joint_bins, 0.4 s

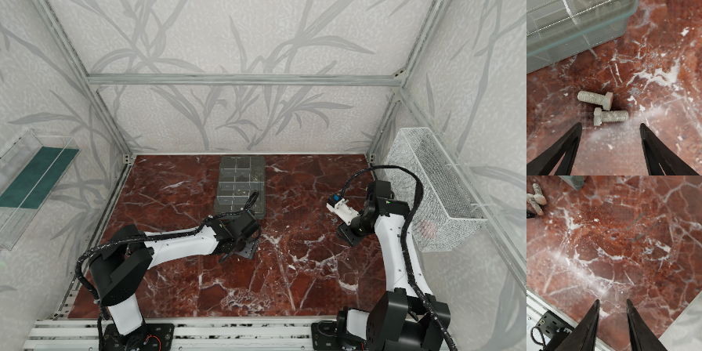R joints -12 74 64 -66 -17 -49, 259 -310 153, 28 24 -93, 62 -78 -1, 32. L joints -52 104 65 -28 -12 -27, 274 6 37, 38 -17 -91, -38 -92 1, 72. Camera -118 -62 888, 64 0 -77, 0 -100 0

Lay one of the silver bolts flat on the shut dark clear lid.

128 128 128 128 128 128 89 129 133 126 135 128 129 197
